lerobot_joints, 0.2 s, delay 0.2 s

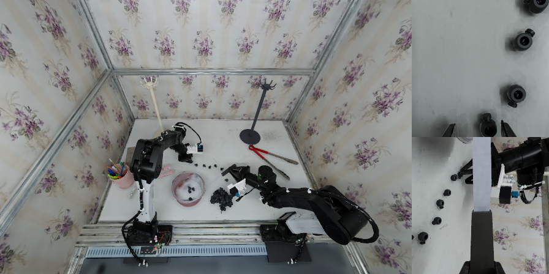R joints 30 76 13 47 -22 -94, 261 -78 126, 59 77 -24, 16 17 97, 17. L joints -14 121 85 -46 23 72, 393 137 26, 4 -41 -91, -100 -4 -2, 39. Camera -159 62 874, 65 -1 -76, -1 -100 1
{"right_j1.pos": 29.8, "right_j2.pos": 75.6, "right_j3.pos": 12.8, "right_j4.pos": 47.5, "right_j5.pos": -21.9, "right_j6.pos": -93.7, "right_grip.pos": 19, "left_j1.pos": -14.1, "left_j2.pos": 121.0, "left_j3.pos": 85.1, "left_j4.pos": -45.5, "left_j5.pos": 23.1, "left_j6.pos": 72.5, "left_grip.pos": 41}

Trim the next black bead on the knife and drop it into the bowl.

{"right_j1.pos": 29.8, "right_j2.pos": 75.6, "right_j3.pos": 12.8, "right_j4.pos": 47.5, "right_j5.pos": -21.9, "right_j6.pos": -93.7, "right_grip.pos": 0, "left_j1.pos": -13.6, "left_j2.pos": 121.8, "left_j3.pos": 84.2, "left_j4.pos": -45.7, "left_j5.pos": 24.1, "left_j6.pos": 72.3, "left_grip.pos": 42}
